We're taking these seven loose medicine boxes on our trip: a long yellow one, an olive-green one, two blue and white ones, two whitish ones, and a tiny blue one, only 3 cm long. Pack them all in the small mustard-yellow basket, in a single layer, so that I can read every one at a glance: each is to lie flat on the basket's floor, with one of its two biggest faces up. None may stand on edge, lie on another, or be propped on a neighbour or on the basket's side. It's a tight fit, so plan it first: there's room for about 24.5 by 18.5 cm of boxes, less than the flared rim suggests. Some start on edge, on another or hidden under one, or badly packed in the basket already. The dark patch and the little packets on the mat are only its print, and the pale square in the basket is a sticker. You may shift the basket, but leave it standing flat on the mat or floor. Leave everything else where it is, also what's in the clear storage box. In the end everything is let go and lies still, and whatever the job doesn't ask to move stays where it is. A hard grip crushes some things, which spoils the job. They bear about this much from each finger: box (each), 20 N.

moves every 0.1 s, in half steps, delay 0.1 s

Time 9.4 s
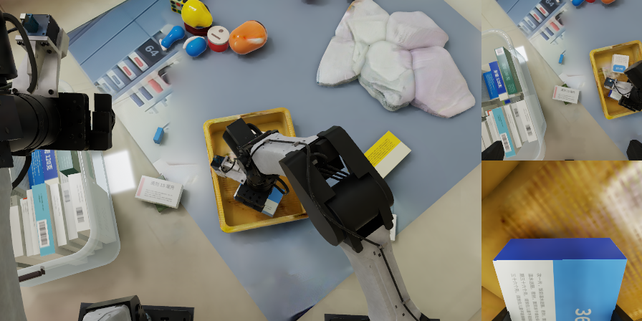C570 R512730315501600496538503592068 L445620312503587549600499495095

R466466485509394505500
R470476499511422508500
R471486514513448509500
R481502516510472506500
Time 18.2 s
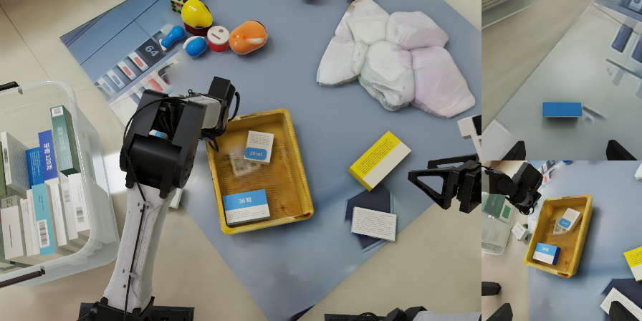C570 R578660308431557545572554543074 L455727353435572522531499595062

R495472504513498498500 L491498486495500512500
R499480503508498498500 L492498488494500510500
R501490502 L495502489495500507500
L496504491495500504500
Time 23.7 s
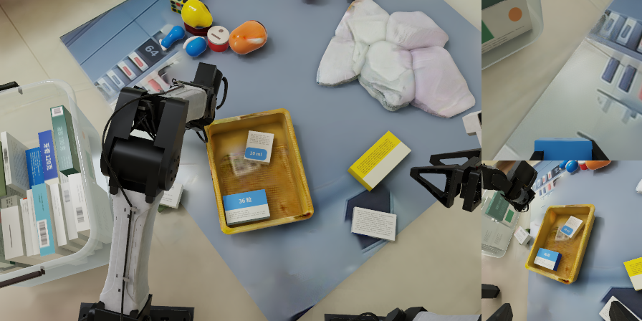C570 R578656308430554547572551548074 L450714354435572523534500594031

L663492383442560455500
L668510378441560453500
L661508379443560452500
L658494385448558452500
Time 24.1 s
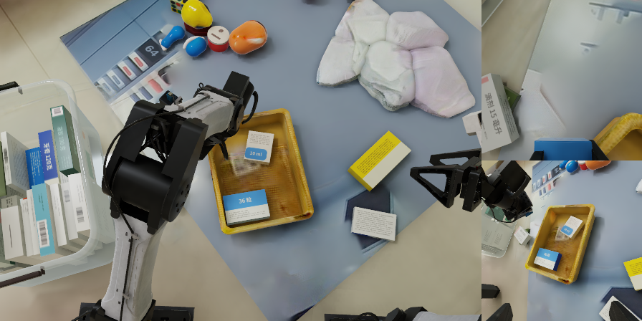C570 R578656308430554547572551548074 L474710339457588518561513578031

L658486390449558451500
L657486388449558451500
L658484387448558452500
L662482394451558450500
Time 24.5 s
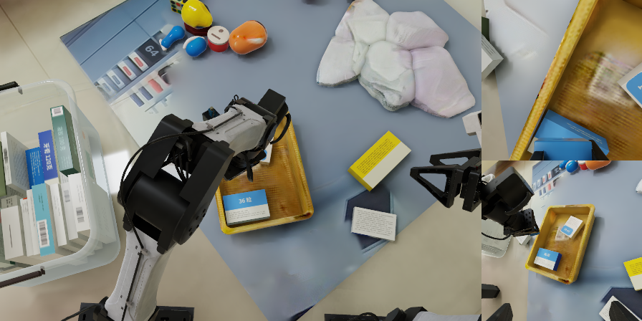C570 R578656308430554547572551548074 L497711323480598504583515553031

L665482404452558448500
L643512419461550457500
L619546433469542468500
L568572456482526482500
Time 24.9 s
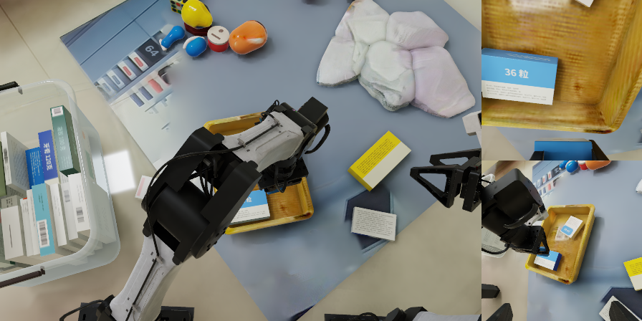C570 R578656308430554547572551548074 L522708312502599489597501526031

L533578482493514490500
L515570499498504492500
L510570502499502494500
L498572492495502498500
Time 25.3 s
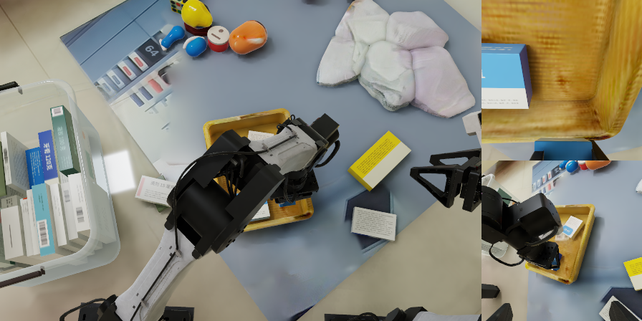C570 R578656308430554547572551548074 L528718308504599485598498518031

L489572483492502502500
L489552483492500502500
L494534487
L499518494
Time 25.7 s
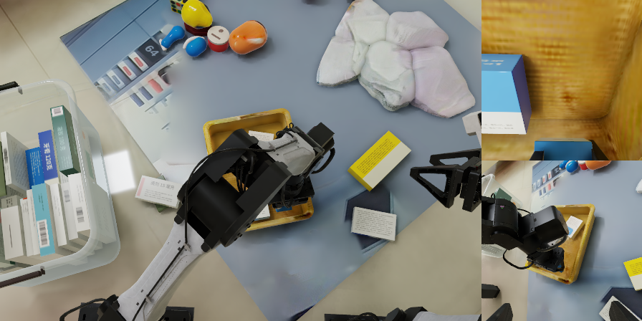C570 R578656308430554547572551548074 L527726307502598483598501517031

L501516493
L501514493
L498514492
L498514492
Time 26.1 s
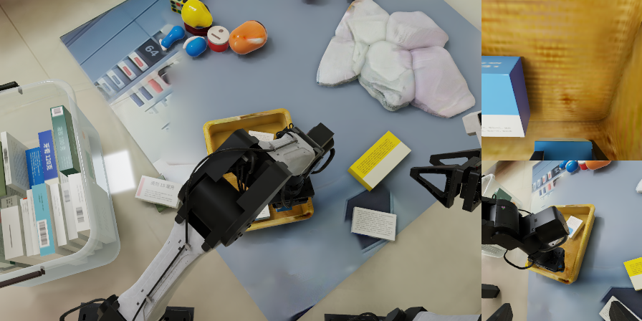C570 R578656308430554547572551548074 L527727307503599483598500517031

L496512493
L498508496
hold
hold
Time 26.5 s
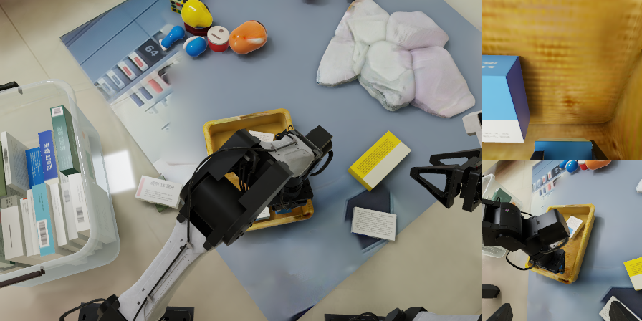C570 R578656308430554547572551548074 L527728306503598481598500518031

hold
L505510502502500499500
L511520504503500496500
L512530501
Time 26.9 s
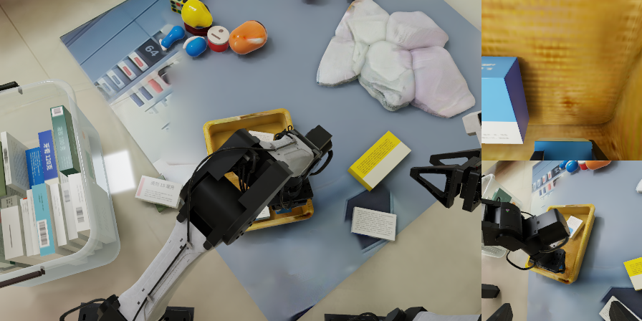C570 R578656308430554547572551548074 L527729307504598482598499518031

L512534497
L510526497
L507520501500500500500
L504514505
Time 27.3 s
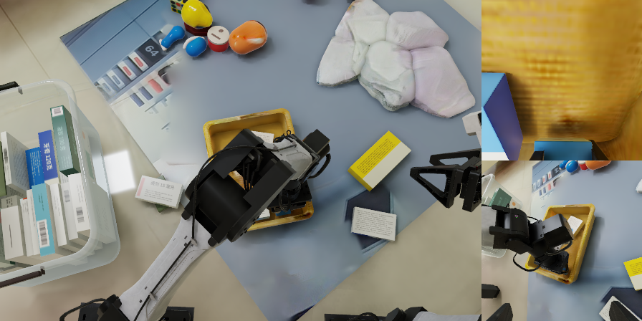C570 R578656308430554547572551548074 L527734306504598482598499518031

L505512506
L508510507
L507510505
L507510505
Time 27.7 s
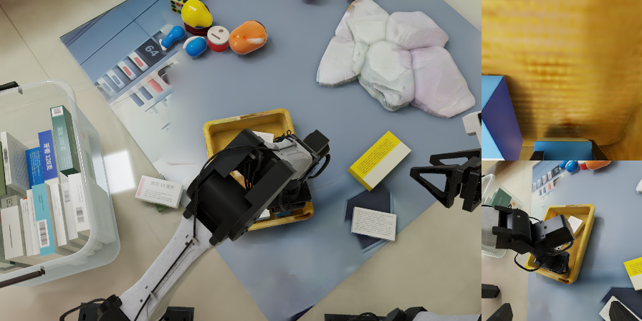C570 R578656308430554547572551548074 L527734306504598481598500518031

L507510505
L507510505
L507510505
L507510505
L505510506
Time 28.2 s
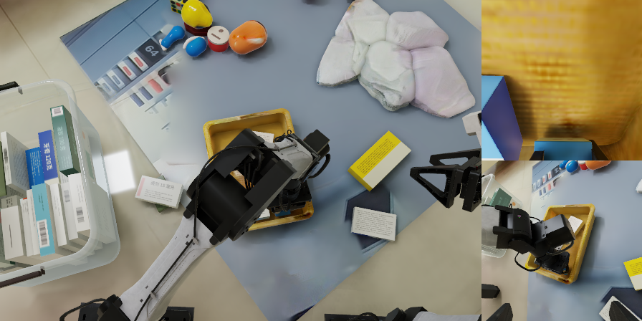C570 R578656308430554547572551548074 L527734306504598480598500518031

L504510505
L504504503503500501517
L503500501503500501517
L503496501503500501511
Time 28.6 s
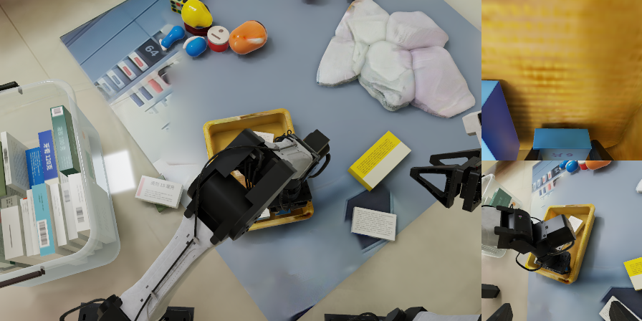C570 R578656308430554547572551548074 L527736307504598481598499518042

L503488501
L501456502
L500422500
L477380507512500492500
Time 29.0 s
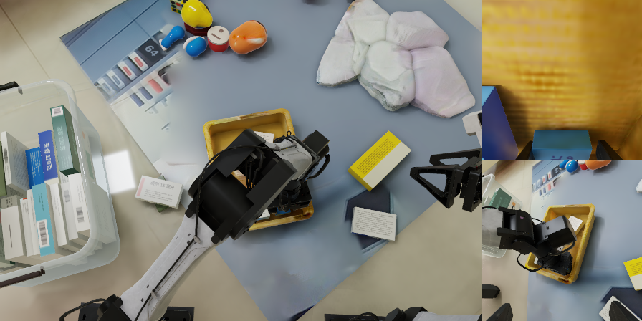C570 R578656308430554547572551548074 L527736307504598481598499518047

L455338517523498482500
L417324527532496471500
L397334539542494464500
R497532530491514482500 L377356527541494465500
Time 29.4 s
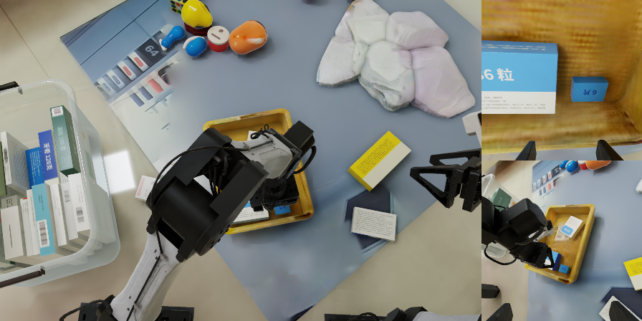C570 R578656308430554547572551548074 L516717306511599488598492520047

R493564559482528467500 L373370513539498465500
R460582586476538456500 L380372505536502465500
R444580609478550451500 L383372502538504464500
R430580612475554454504 L386372500537504462500
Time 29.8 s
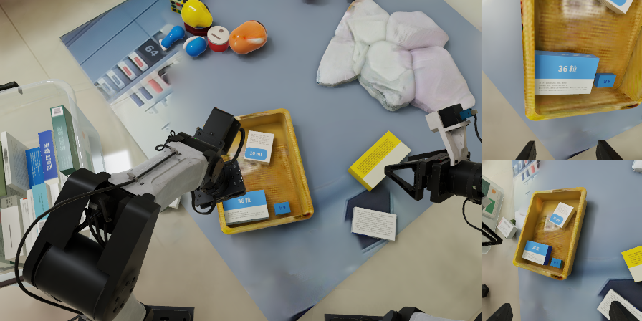C570 R569668313440568542580546539074 L492698307527596506593473526047

R427582609474558457500 L387374488535506463500
R424588595469558459505 L389376483535508463500
R419598580461556461500 L394378478537508462500
R417592576460552459500 L396376482537508462500
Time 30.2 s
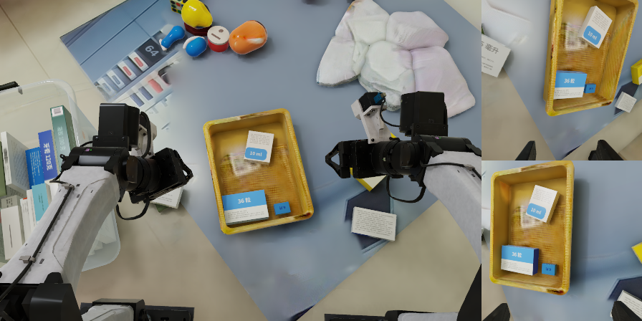C570 R550685322462587530592534519079 L469680309541587526584452527047

R414584575461546457500 L397368495542506464500
R405582575465542459500 L402376508543502474500
R396582571465540464500 L409398513539498483500
R393580581473536467506 L455436504526504490500
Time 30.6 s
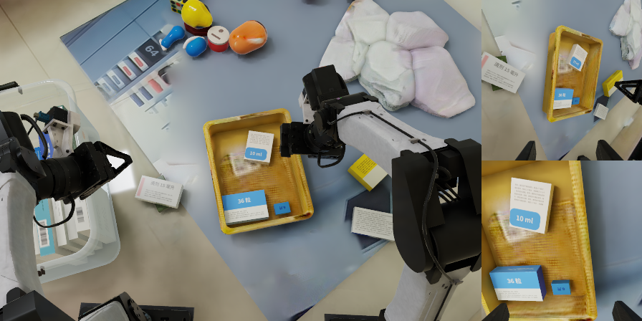C570 R530702333482598511598518500079 L446664310549575545574437524047

R392576588479534470506 L495458498517508494500
R431572560486524476500 L518470496512510497500
R470570526488516479500 L519472497509508496500
R508542494489512483500 L516472501510506497500
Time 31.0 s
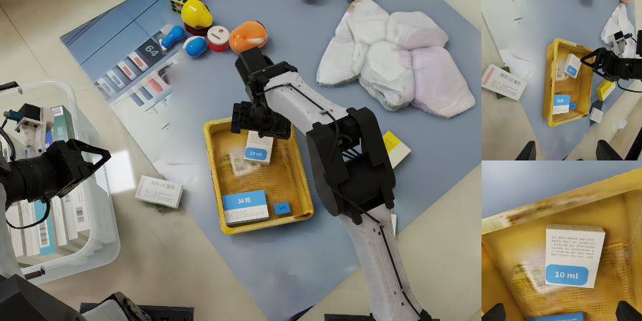C570 R510717348493600503599508490085 L440660310551571549572434521047

R515518499496510487500 L514474502510506497500
R512498505502508490500 L511476504509504500500
R507492514505506493500 L508480503507502501500
R505492515506504495500 L505486502505502502500
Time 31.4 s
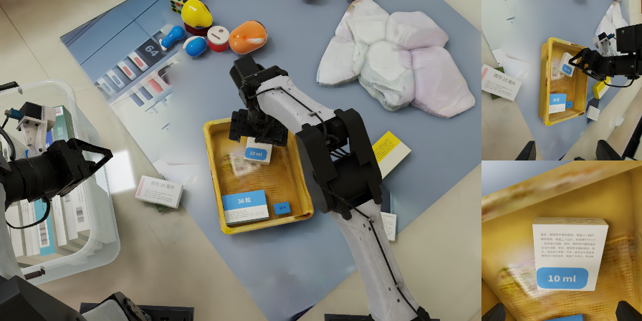C570 R511721345497600498599502487085 L442659311553569549572433518047

R505492515506504495500 L502492499
R504494513505504496500
R504498507
R504502503
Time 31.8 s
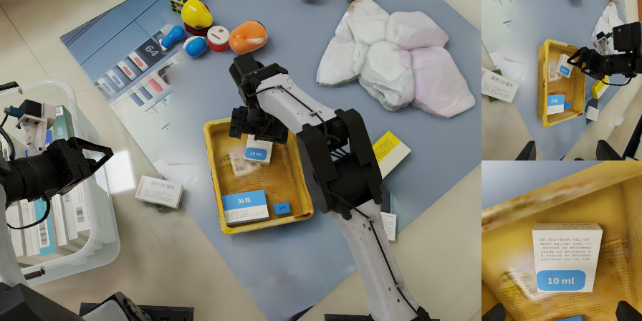C570 R511720347499600500599501485085 L442657311553568550572432516047

R503506496
R503506496
R500506496
R501504497
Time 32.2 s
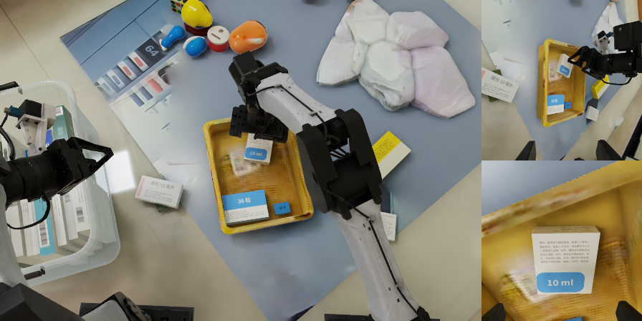C570 R512720347500600501599500485085 L442657311553568550572432516047

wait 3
R504520500501500497500
R508540503502502495500
R508552503500502496500
R505556502
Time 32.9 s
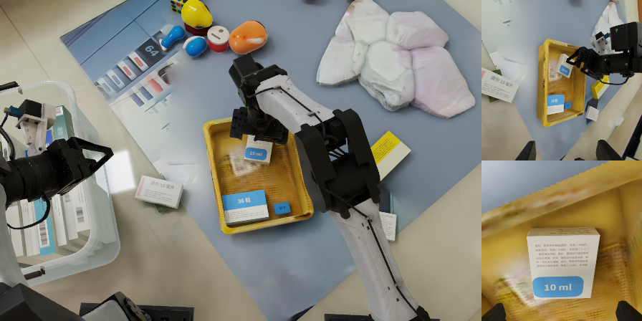C570 R512723347501600500599499485085 L442657311553568550572433516047

R501544506
R497530512
R494524516507500501500
R495526513507500501500
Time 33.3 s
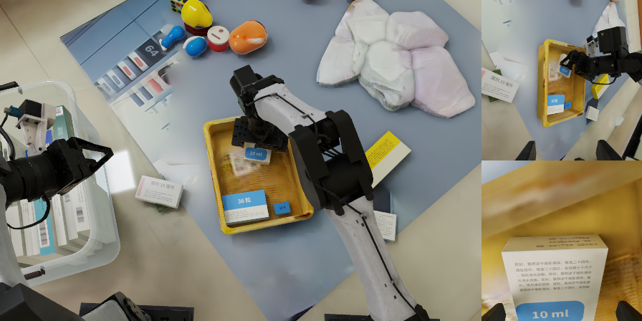C570 R513731345503600497599497484085 L442657311553568550572433516047

R495520513507502501495
R495510513505502502495
R496502511505502502495
R496498511504500500495
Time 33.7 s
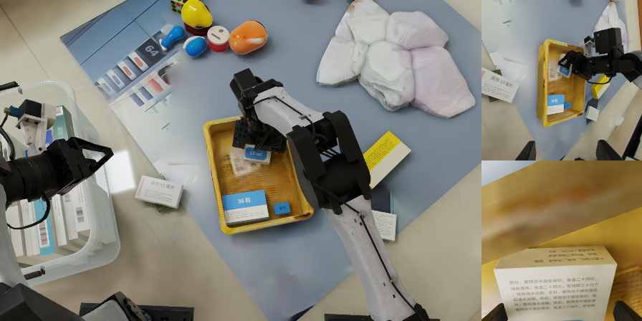C570 R513734346503600498599497484080 L442657311553568550572433516047

R496498511504500500495
R498498510504500500495
R497498508503500501495
R498500505503500501495
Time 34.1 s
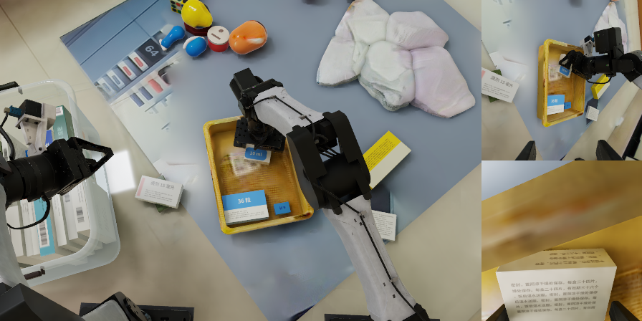C570 R513734347503600499599497484074 L442657311553568550572433516047

R497500504503500501495
R499500503501500502495
R500500500500500500495
R501500497500500500495
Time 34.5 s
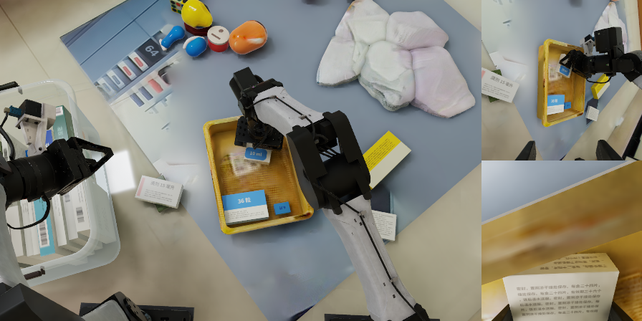C570 R513734348502600501599498484067 L442657311553568550572433516047

R501500497500500500495
R501500497500500500495
R501500497500500500495
R501500497500500500508
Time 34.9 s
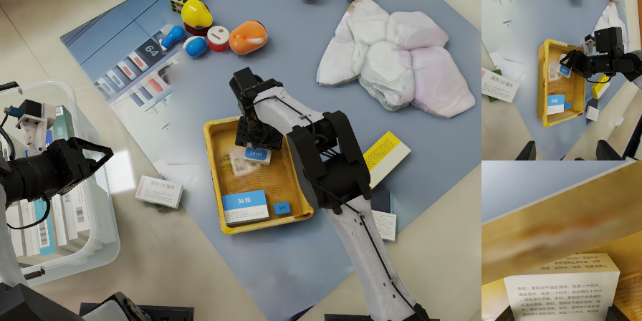C570 R513734348502600501599498484064 L442657311553568550572433516047

R498468505503500501500
R495436512506502504500
R503388496503514501500
R511342486501526502500
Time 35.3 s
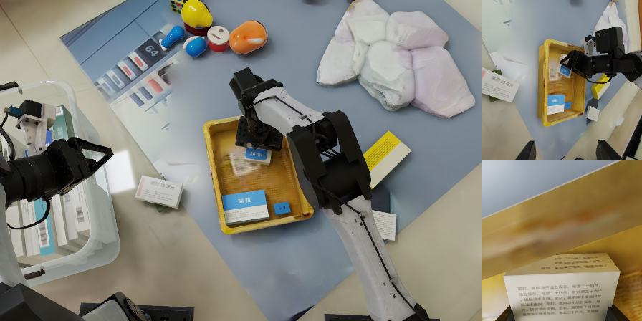C570 R513733347503600500598497483064 L442657311553569550572433516047

R513350480504570503500
R516382474504608505500
R522436463503632505500
R527472456499642507500
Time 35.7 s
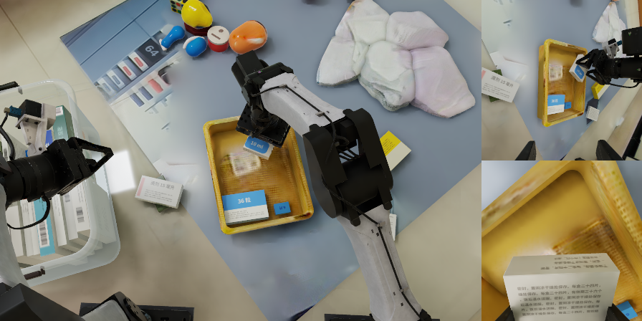C570 R514715344502600502588499453064 L442657311553569550572433516047

R523486469505642511500
R512480492513640514500
R502504508519606515500
R497534512519572515500
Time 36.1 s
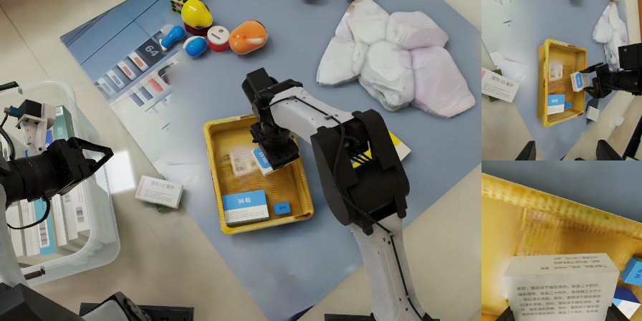C570 R520717335504600499541497409064 L442657311553569550572433516048

R497554508512538512500
R496558506506518508500
R497558504500510504500
R504566489494506501500
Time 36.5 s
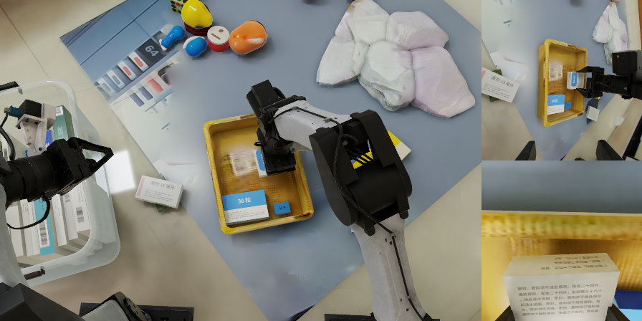C570 R520725335501600504521503402064 L442657311553569550572433516048

R506546486491504500500
R502524490494502501500
R501504497
hold
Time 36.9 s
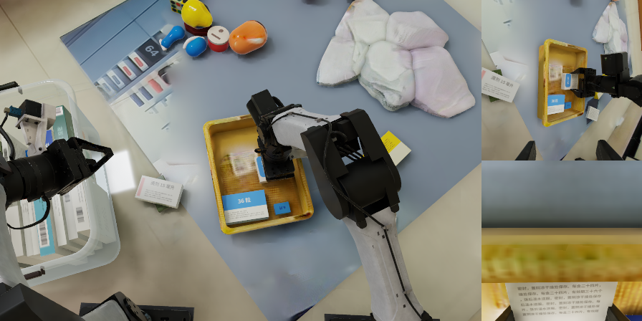C570 R521732334503600501519501402064 L442657311553569550572433516048

hold
hold
hold
hold
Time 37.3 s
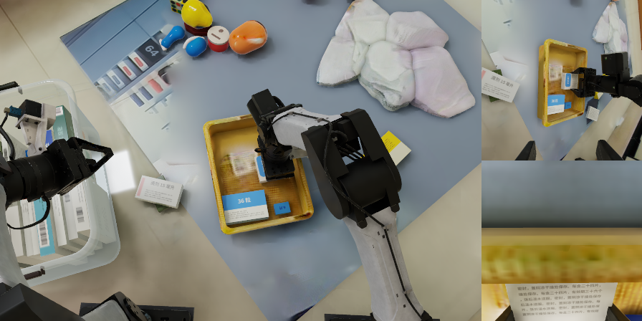C570 R521732334502600501519501402064 L442657311553569550572433516048

hold
hold
hold
hold
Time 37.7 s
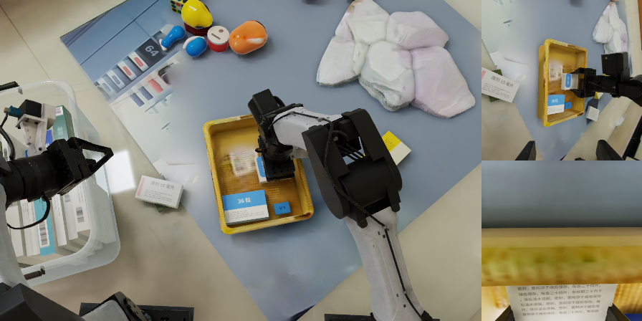C570 R521732333501600500519500402064 L442657311553569550572433516048

hold
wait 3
R511504504503498501500
R520504508506498499500
R525504501506498499500
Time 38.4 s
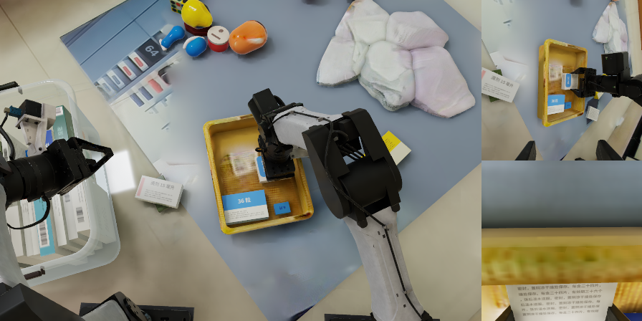C570 R522732334501600501518500402064 L442657311553569550572433516048

R527504491506498499500
R520498477506496499500
R512490474509496500500
R514490460506496499500
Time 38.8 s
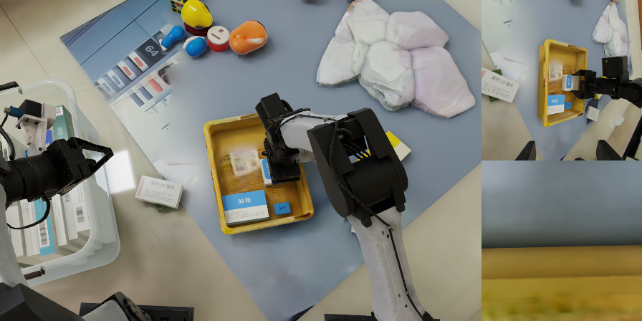C570 R525734332500600502517502401064 L442657311553569550572433516048

R513490454504496498500
R512490452
R510488453
R508488452
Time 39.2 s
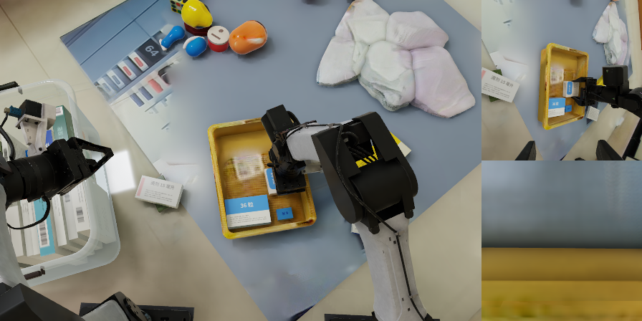C570 R528734325500600502517502402064 L442657311553569550572433516048

R507488450
R505488455503498496500
R505486460
R502486472503498496500
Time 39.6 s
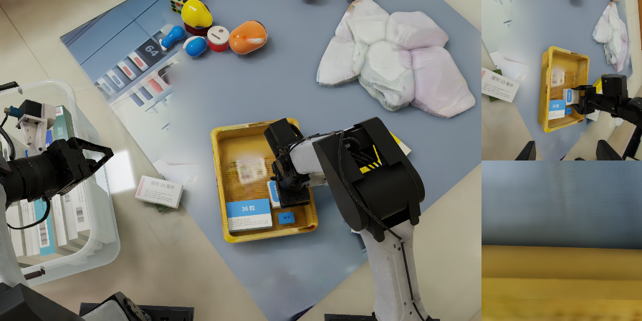C570 R529734318501600501518501402064 L442657311553569550572433516048

R503486479
R500488491
R500488491
R498490496
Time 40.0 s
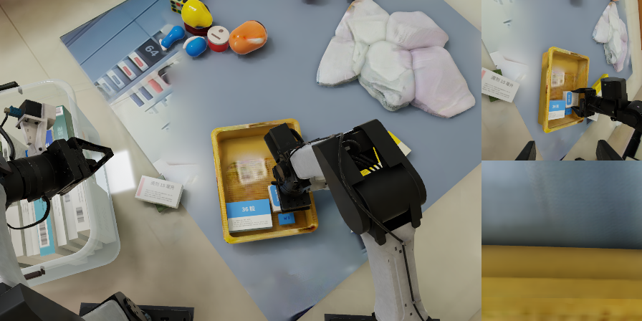C570 R530734316501600501518501402064 L442657311553569550572433516048

R495494503
R495494503
R495494503
R496494502
R497496499
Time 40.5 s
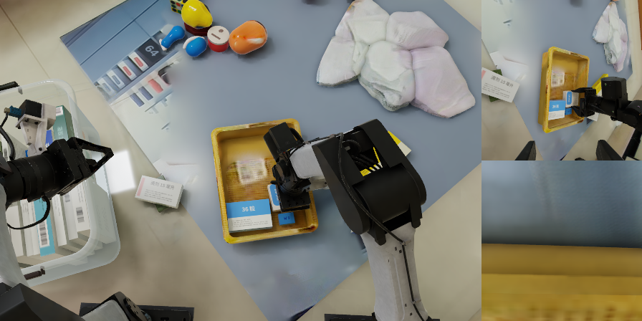C570 R529734316501600501518501402064 L442657311553569550572433516048

R498496501
R501496502
R502496504
R501496502
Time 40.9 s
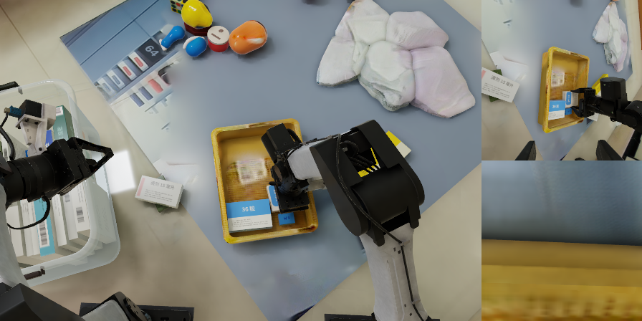C570 R529734316502600502519501402064 L442657311553569550572433516048

R501496502
R500496500
R498496501
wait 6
R498490496499506503500
R498486492500514504500
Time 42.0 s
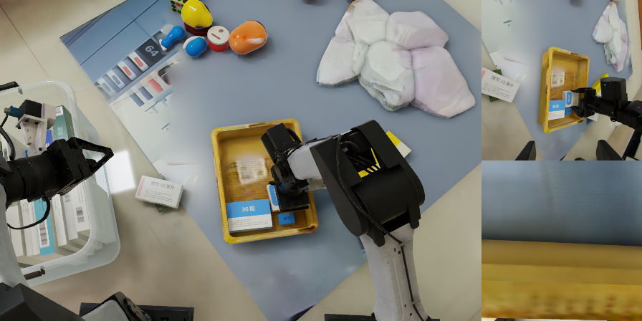C570 R529734316502600502518502402064 L442657311553569550572433516048

R500488482501512506500
R502494472502508504500
R501502466
R497504466500500504500
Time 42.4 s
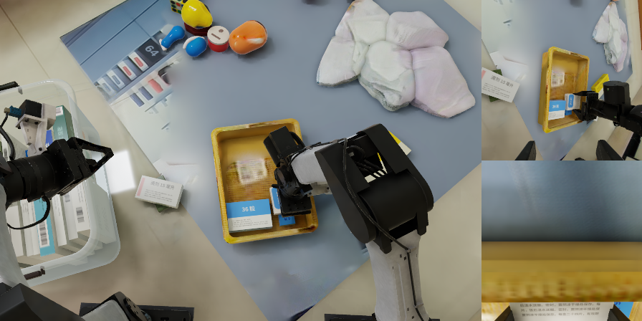C570 R530732312502600502514502401064 L442657311553569550572433516048

R496504478
R497502488
R495502494
R495504494
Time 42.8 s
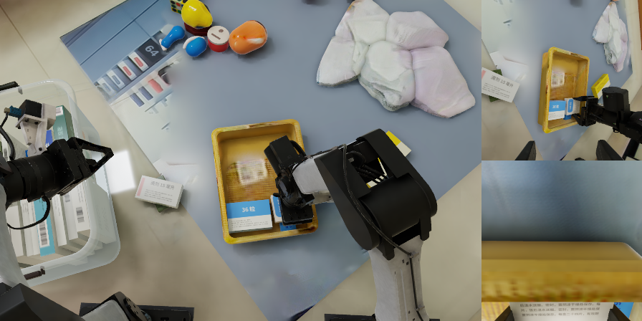C570 R531732308502600503514502401064 L442657311553569550572433516048

R496508495
R497510499
R500514500
R503518501496500502500
R503516501
R503516501
R500516500
R500516500
R500516500
R500516500
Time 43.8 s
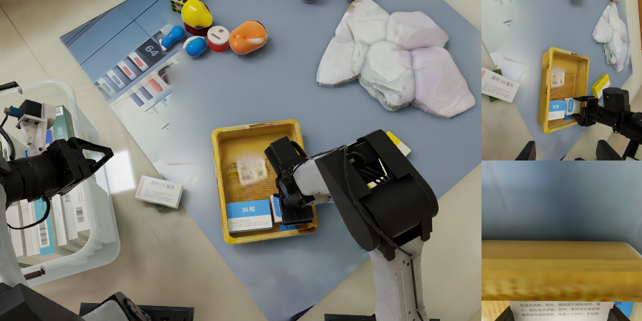C570 R531732308502600503514503401064 L442657311553569550572433516048

R499516498
R501512497
R500506500
hold
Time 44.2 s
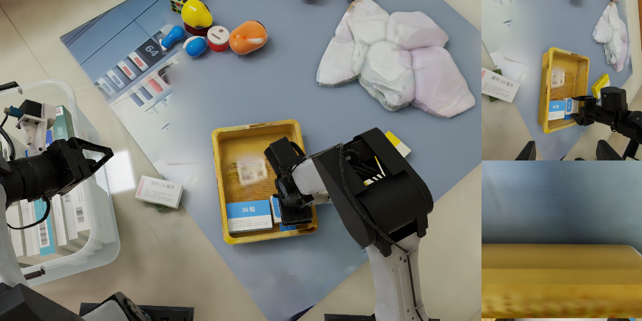C570 R530733308501600502514502401064 L442657311553569550572433516048

hold
hold
hold
R498500505503500501514
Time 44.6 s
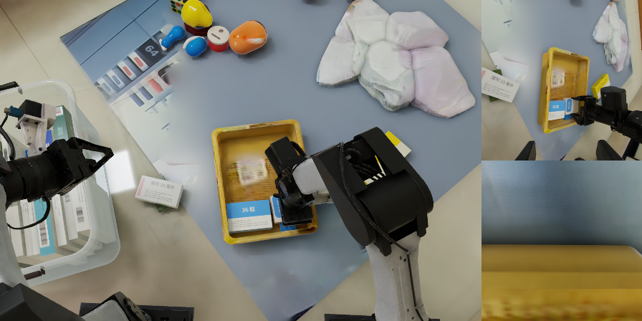C570 R530734308501600502514502401064 L442657311553569550572433516048

R496498511505500502507
R492470520509500505500
R488440526512500505500
R503390514505494502500
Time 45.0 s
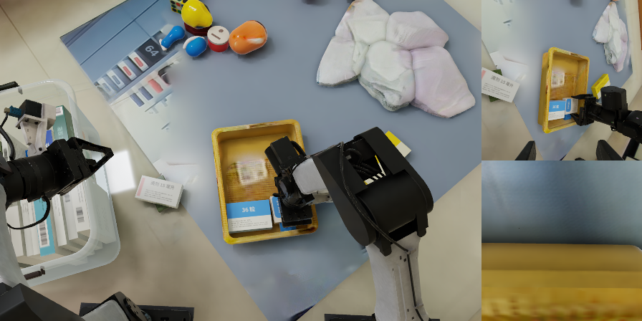C570 R530733309500600503514503401072 L442657311553569550572433516048

R517348503499488498500
R567364510491470495500
R612402519485452492500
R646456531482444491509
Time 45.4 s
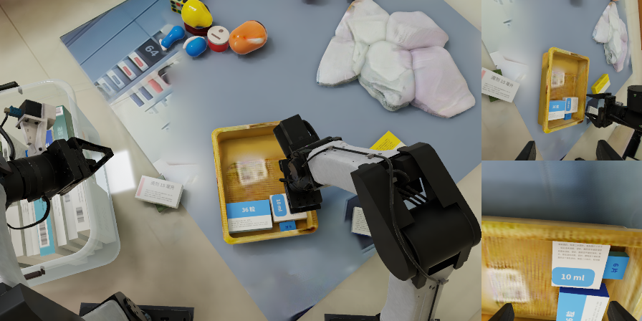C570 R534714315498600506521507402072 L442657311553569550572433516048

R652482537485440492509
R641490547489436496511
R635498552488434499506
R634500559491434500508
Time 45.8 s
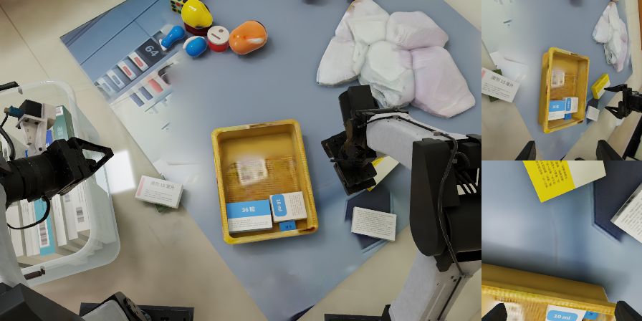C570 R560710324500600501540501408084 L442657311553569550572433516048

R634498564494436501506
R622510567500446500507
R609524569504454498500
R561548539500470500500
